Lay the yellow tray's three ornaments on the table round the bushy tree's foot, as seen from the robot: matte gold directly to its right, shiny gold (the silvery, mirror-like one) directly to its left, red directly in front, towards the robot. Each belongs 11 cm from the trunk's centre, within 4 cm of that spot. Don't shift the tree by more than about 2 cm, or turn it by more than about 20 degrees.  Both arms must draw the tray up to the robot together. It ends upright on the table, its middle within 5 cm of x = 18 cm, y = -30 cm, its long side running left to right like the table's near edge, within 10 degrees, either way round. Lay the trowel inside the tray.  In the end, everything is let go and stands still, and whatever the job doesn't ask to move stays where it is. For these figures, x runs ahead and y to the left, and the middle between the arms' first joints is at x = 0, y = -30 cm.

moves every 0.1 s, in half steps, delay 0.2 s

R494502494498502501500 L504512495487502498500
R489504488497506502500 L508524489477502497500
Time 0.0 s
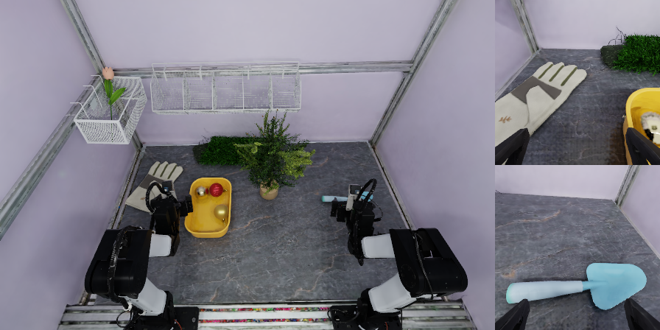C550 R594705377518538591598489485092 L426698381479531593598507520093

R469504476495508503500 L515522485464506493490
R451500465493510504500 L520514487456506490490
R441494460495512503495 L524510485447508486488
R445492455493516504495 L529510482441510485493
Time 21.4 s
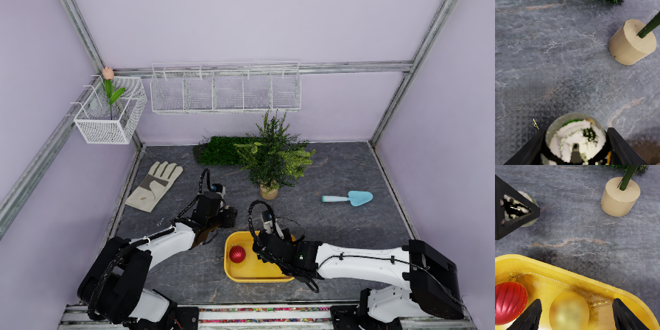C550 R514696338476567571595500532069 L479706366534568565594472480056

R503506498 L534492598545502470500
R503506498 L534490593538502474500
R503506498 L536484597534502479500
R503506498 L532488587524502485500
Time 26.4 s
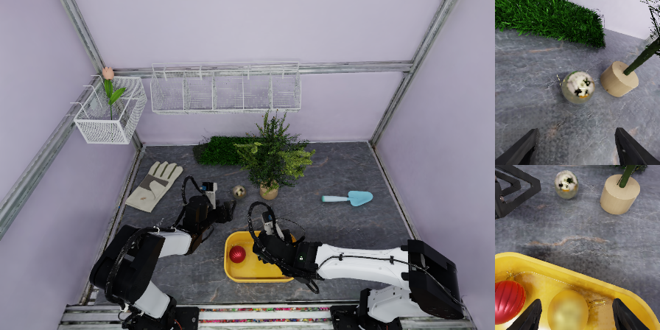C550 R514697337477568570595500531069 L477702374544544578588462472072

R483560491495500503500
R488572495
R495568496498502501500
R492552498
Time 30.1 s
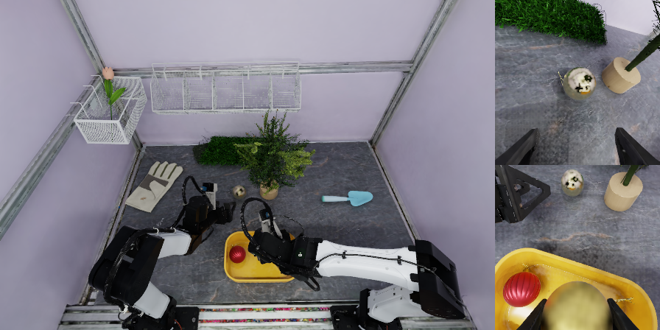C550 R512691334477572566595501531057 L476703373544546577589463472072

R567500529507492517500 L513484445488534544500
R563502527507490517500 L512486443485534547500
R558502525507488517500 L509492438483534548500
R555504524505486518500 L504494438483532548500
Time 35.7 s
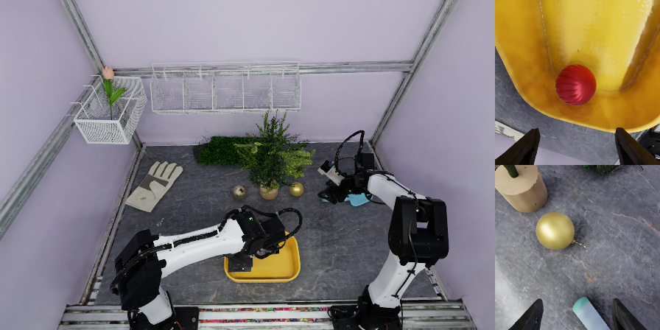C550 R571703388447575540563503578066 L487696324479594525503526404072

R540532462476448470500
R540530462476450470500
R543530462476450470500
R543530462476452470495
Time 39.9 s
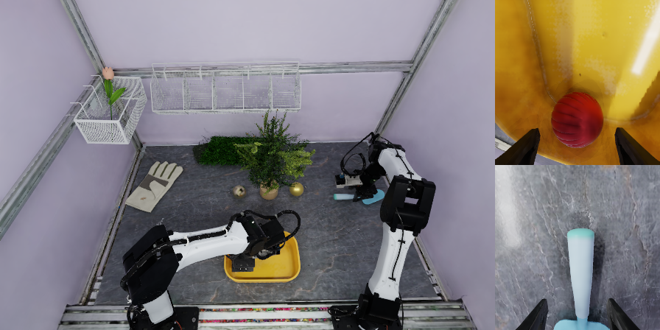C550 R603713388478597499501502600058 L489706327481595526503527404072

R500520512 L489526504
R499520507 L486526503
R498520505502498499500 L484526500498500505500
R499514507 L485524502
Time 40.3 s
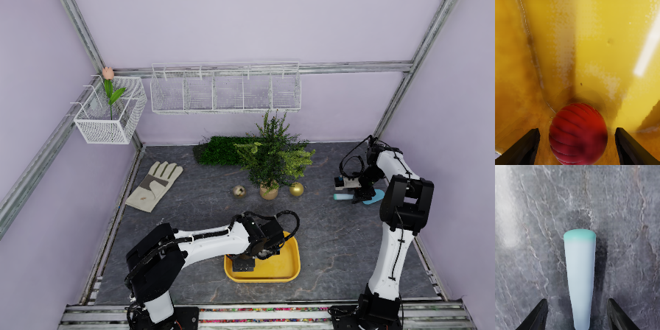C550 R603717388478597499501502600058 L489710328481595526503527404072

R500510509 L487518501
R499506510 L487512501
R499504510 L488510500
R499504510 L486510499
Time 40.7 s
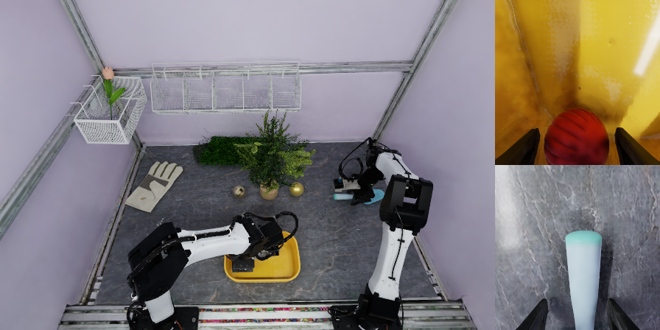C550 R603719388478597498501502600058 L489712328481595525502526404072

R499504510 L486510499
R500504509 L487508498
R500502509 L493504499
R499502507
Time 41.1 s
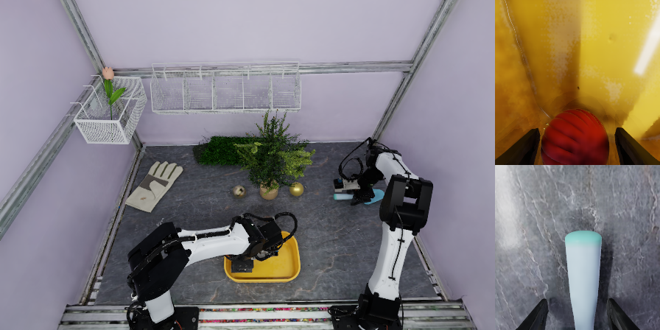C550 R603719388478597498501502600057 L488713328480595525502526403072

R498502505
hold
hold
hold
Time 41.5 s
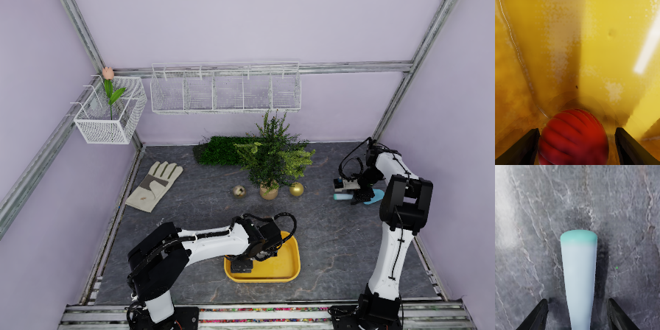C550 R603719389478598499500501600057 L488714328480595525502526403072

R498502501500500500460 L498498501501500502476
R498500501500500500460 L498498501501500502476
R499500498497500499472 L497498499499500503487
R500500496497500499490 L496498497499500503493
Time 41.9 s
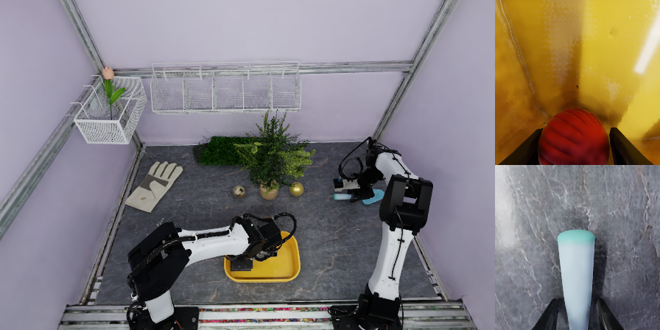C550 R603719390478598500500500600030 L487714328479595525502526404059

R499498494497500499491 L493474495497500504493
R498498492496500500491 L489452492496500505493
R498476488494500501490 L492412493
R497454483491500500490 L495380496
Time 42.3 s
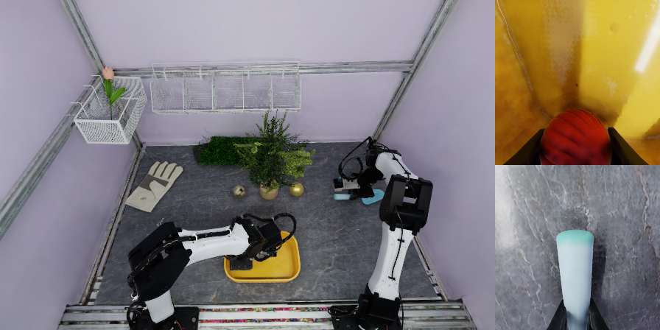C550 R603719390478598500500500600020 L487713328478594525502526403057

R497414483493500499490 L499376498501500497490
R499378487 L498390497503500496490
R500390488 L491430491
R502416483 L487462489
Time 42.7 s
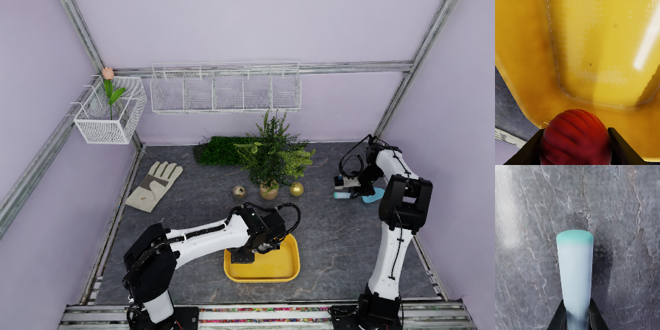C550 R602714390477597498500502600020 L489699329479594525502526404056

R501446477496502500490 L491476491
R501460477 L497478495
R504460486 L501478497
R505456493 L504478500503500494490
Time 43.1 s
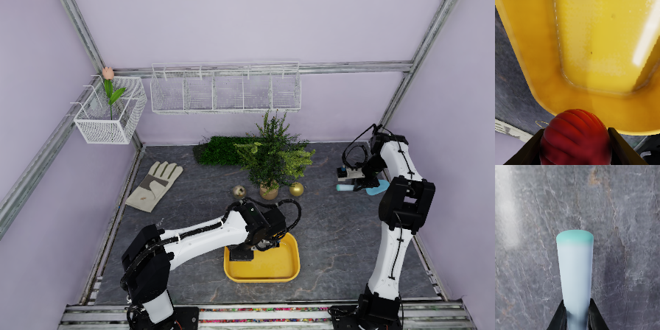C550 R602705391477597499500501600020 L487695329477594524501525403056

R505456497503502498490 L504482500503500494490
R505468493 L503486501503500494490
R503476489 L502492499
R504478491
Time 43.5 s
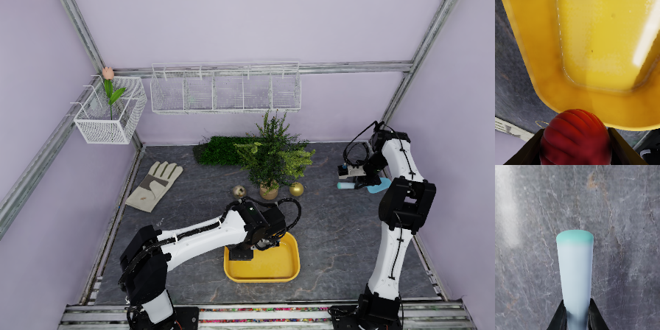C550 R602701391477597499500500600020 L487693329478594525502526403056

R505478493
R505480493
R506480494
R504484495
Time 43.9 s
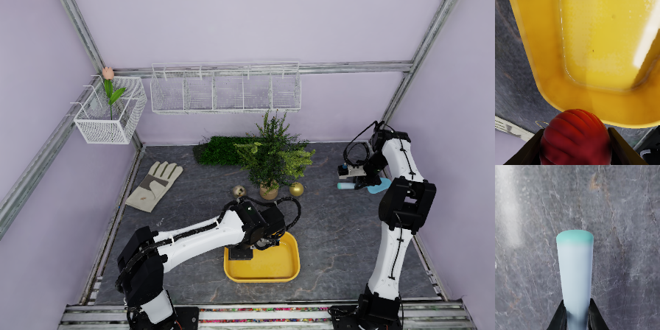C550 R602701390477597499500501600020 L487692329479594525502526404056

R505486497
R506488499
R504488500
R503490501
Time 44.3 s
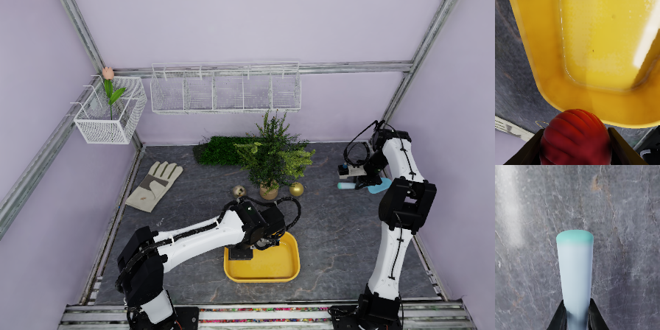C550 R602700390477597498500502600020 L487692329479594525502526404056

R501490502
R501490502
R501492502
R501492502
R500496500
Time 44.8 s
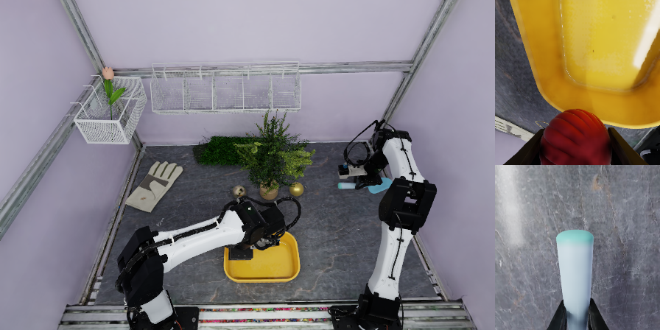C550 R602699389478597498500502600020 L487692329479594525502526404056

hold
hold
R500504500
R500504500
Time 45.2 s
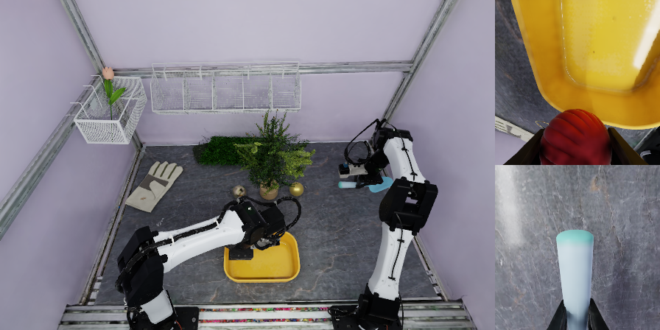C550 R602698390478598499500501600020 L488692329479594526502527404056

R500504500
R500504500
R500504500
R500504500
R500504500
R493504492502498499505 L507500508500504491505
R485504485 L511498517499508482500
R470498462502494499500 L514496529500514468500
R461488451506492499500 L514492542501520456500
R448484440506490499500 L513492548501522449500
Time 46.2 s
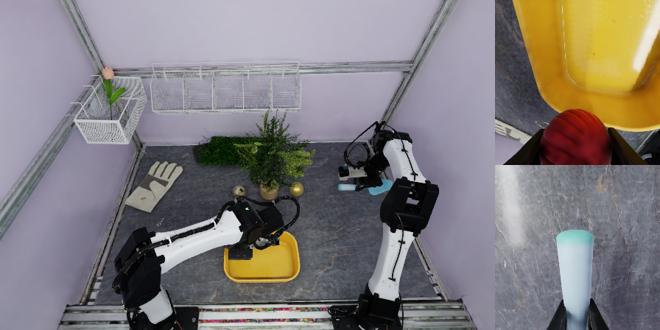C550 R601700387478597498500502600020 L488693330483595526503527404057

R445482442508490498500 L521488550504526445500
R446488443506490499500 L525490550506528444500
R447494442504490500500 L533488551505530442500
R448496440502492499500 L533486551506532442500
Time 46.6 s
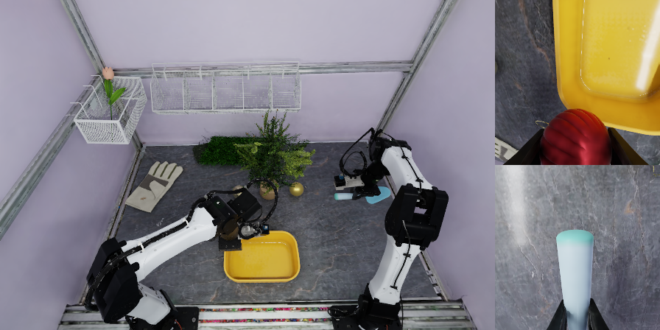C550 R594697375478598497495502600020 L484692336506596527505526404057

R447496438502492499500 L534482552507532439500
R447494438503492501500 L533478551509532438500
R446496436503492501500 L534474550511532437500
R448496435502492499500 L534470550513532438500
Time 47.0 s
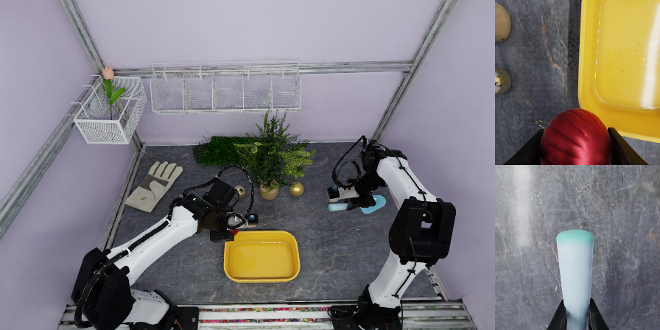C550 R585696364478598497490501600020 L483692343531592526506525403057

R445498434500492500500 L533468551515532437500
R447496433500494500500 L538476552514530439500
R449498432500494500500 L542488555514528442500
R448498431498496501500 L561508548511526446500
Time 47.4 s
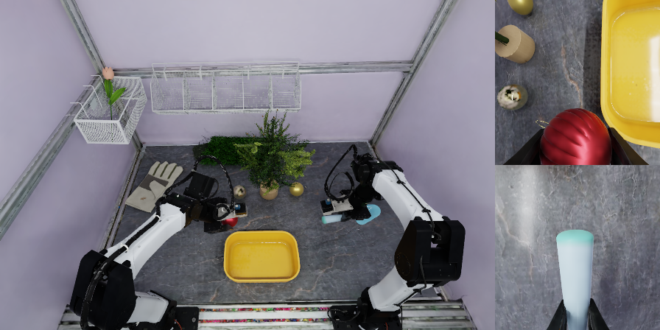C550 R577694352479598496485500599020 L483690351556579526506527404057

R448498431498496501500 L573520544513524449500
R448498431497496499500 L582526544514522451500
R447498429497496499500 L584526545514520451500
R449498428496496500500 L584522545514518451500
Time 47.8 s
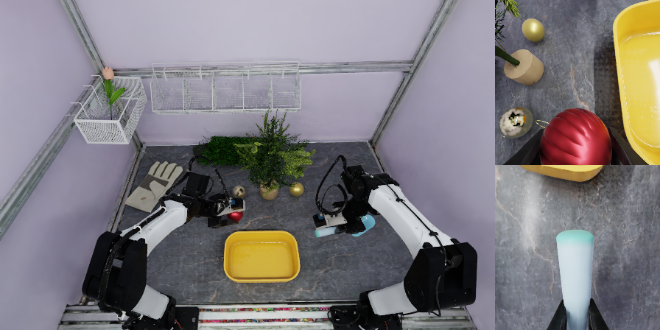C550 R569693341479598496481500598020 L487693357572566522505527404057

R449500425 L587520541514518451500
R451500424495498498500 L585522537513518454500
R451500424495500498500 L582524537511516455500
R452500426495500498500 L584524527509514463500
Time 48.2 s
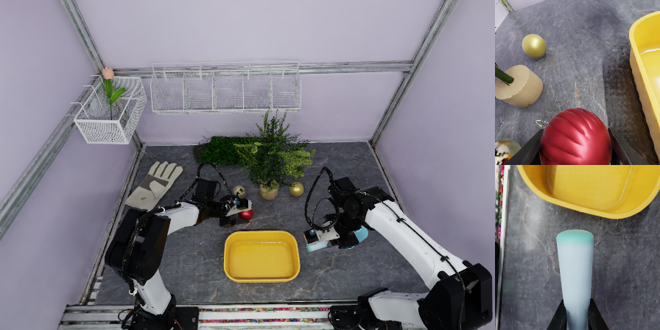C550 R559692329478598497475498597020 L499703363585550519505527404057

R452502430494500497500 L585518521510512472500
R443504451494500497500 L586506514511510478500
R433506473496500497500 L583498513512508484500
R422508500496502497500 L561500514511504487500
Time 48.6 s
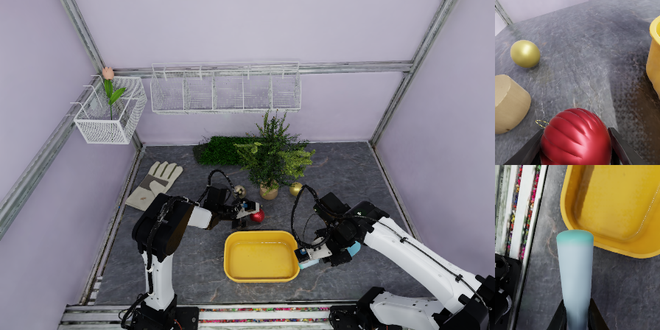C550 R550691316478597495469498595020 L509712365591539515505525403057

R409508518500500500500 L540506514510502492500
R401502532504500503500 L522510515506500494500
R397500532505498504500 L515508515505500497500
R397500532505496504500 L514506513505502497500
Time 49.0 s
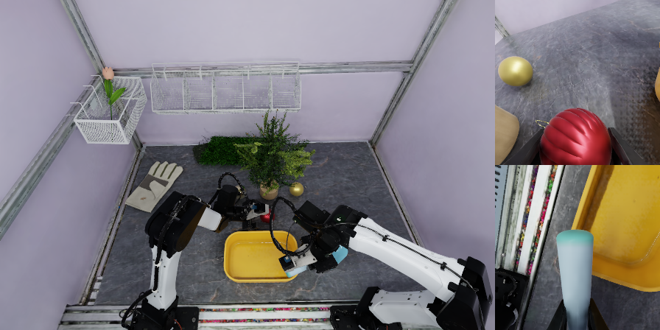C550 R540693313481598491466502594020 L518713365593535513503527404057

R396502531504496503500 L510504510505502497500
R398506527502496503500 L509504509505502497517
R398506527502494503500 L508506507505502497517
R400508526501494502500 L508504507505502497511
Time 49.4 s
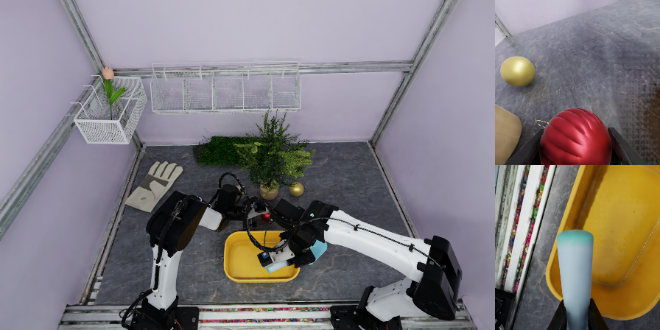C550 R525693317481598491464502593020 L518713366593535514504527404059

R399506524501494502500 L508506507
R400512521502494503500 L497502504
R406516520502494503500 L488500502503504498500
R426532516502494503500 L463494500
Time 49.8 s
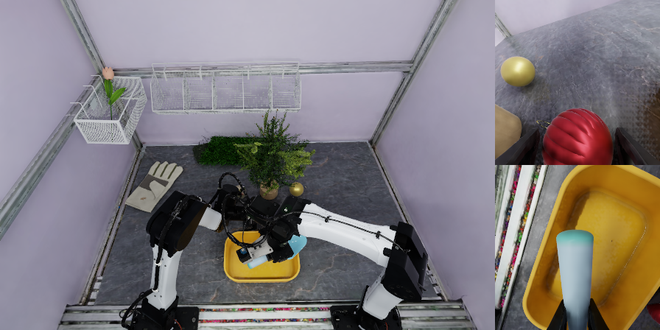C550 R513693320481598491461501592020 L518713366593535514504528404072

R444544515 L446488493502506499500
R465562508 L426478491501506497500
R472574507502498503500 L425464489503508496500
R480592502 L429456484504510495500
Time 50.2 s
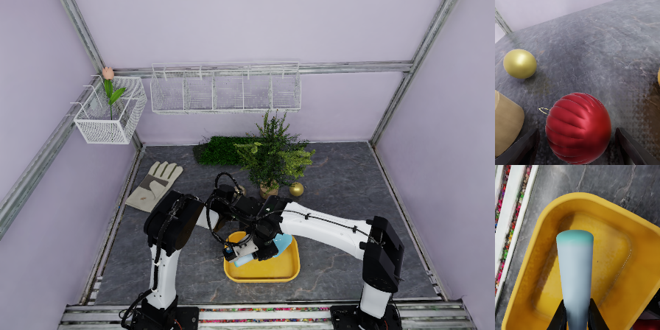C550 R502697323480598491459500591020 L513714366592536514505527404072

R482602501 L432456481503512496500
R482592501500498500500 L431460479500512496500
R482578501 L431460479500510496500
R480554502 L445464480500510496500
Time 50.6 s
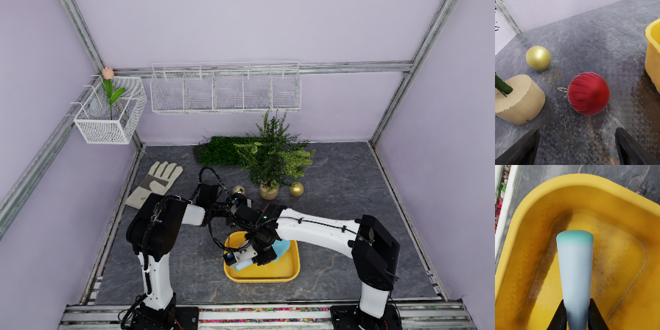C550 R502708323481598491459501591020 L501707368592535516506528404072

R484542500501498502500 L461466483502510495500
R486532499500498500524 L483474486502510495500
R489530497499498498524 L495478491503508494500
R494528494498498497515 L500478496505508493500
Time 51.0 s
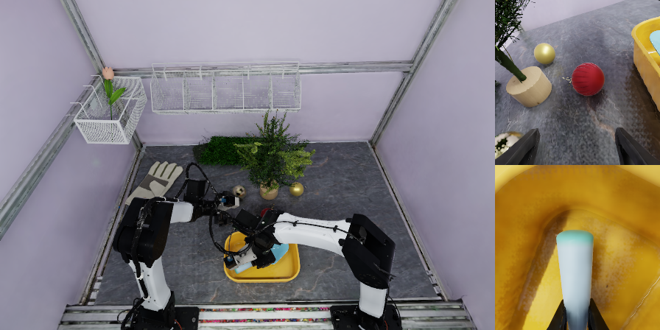C550 R502714323480598491459500591020 L492704367592536516506527404072

R498526492497498495500 L501476497506506494500
R501512490496498493500 L501478497506506494500
R505498488495496491500 L502478499506506494500
R505470488495496491500 L502478499506506494500
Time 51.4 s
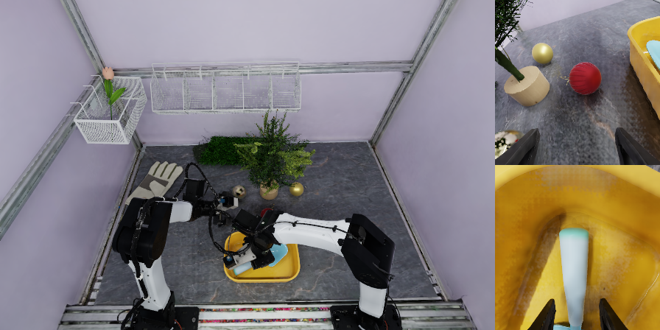C550 R501714323479597492459499591043 L491704366592536514504527404072

R501440490496496493500 L500478500506504494500
R496442493 L500484500504504495500
R498432492 L500492500
R501432490
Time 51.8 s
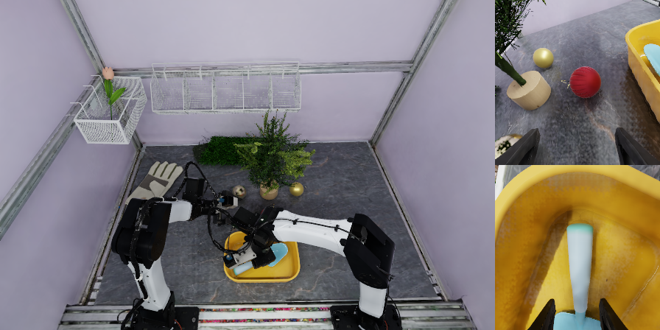C550 R502710323482598490459502591043 L491702366593534513503529404072

R501432493
R499436494 L500504500
R499448494500498500500 L500504500
R499456494 L498504501
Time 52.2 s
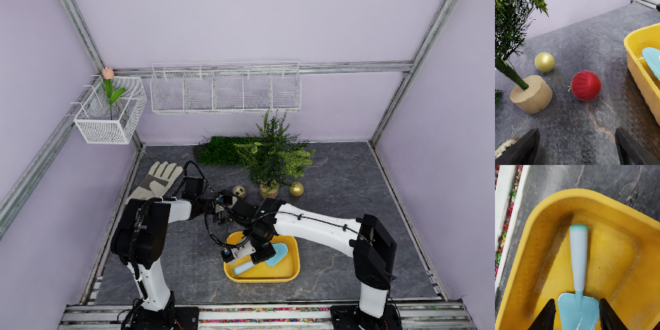C550 R501700323483598490459503591043 L492701366594533512502530405072

R497464495 L500504500
R495466496 L500504500
R494472497 L500504500
R492476498504498503500
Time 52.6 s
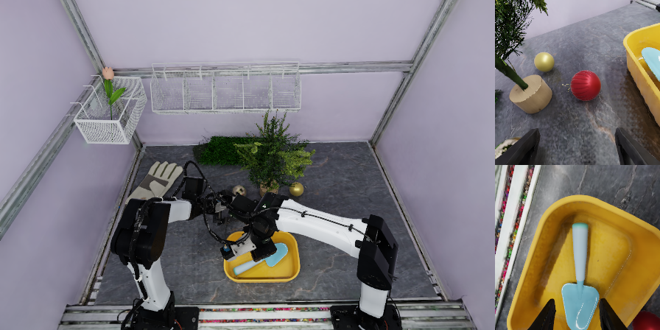C550 R502694322483598489459503591043 L492701366594533512502530404072

R490478499
R487474501503498505500
R485472502504498507500
R487478501503498505500
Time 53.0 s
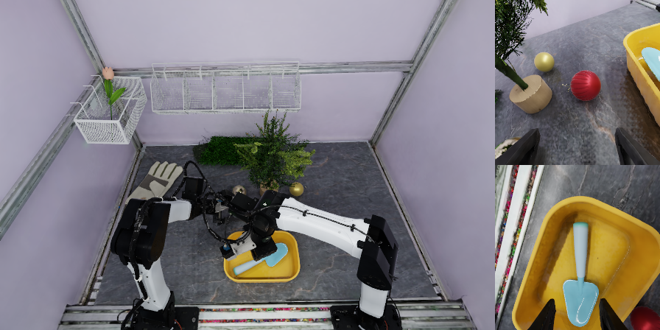C550 R502692322484598489459503591043 L492701366594533512502530404072

R490484499
R490488499
R488488500
R488490500
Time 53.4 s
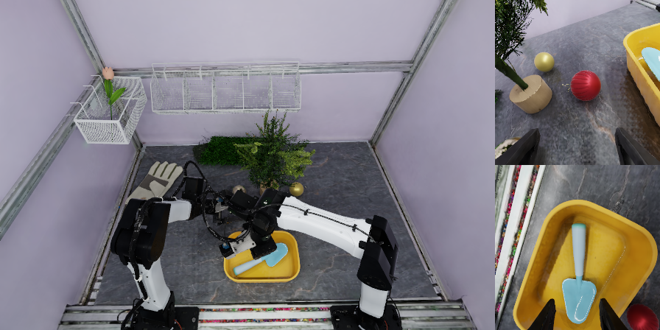C550 R501690323483598490459502591043 L492701366594533512502530404072

R491492500
R495496498
hold
hold
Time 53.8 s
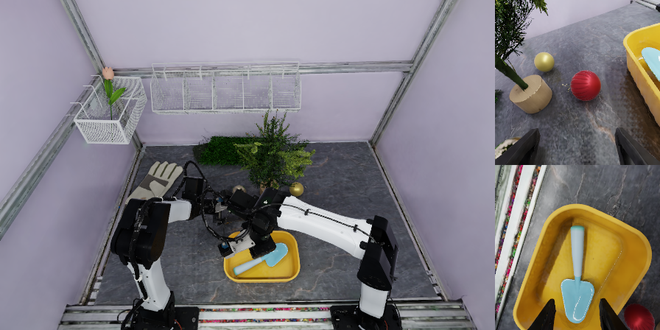C550 R500689323482598490459501591043 L492701366594533512502530404072

hold
hold
hold
hold
